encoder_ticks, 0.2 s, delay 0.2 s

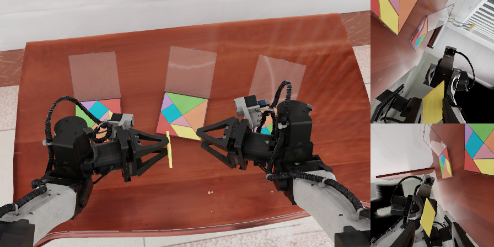R joints 7 78 26 18 -62 64, 268 -47 131, 27 93 -27, -18 -22 -96, 47. L joints -9 81 18 39 64 -93, 253 39 127, 26 -95 -18, 45 -5 89, 25. Camera 6 -6 858, 38 0 -93, 0 -100 0
2129,2941,2343,2248,1338,2780,47,1949,2971,2253,2488,2774,990,25

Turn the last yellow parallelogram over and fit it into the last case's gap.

2109,2907,2282,2437,1224,3096,48,1892,3021,2287,2644,2774,881,15
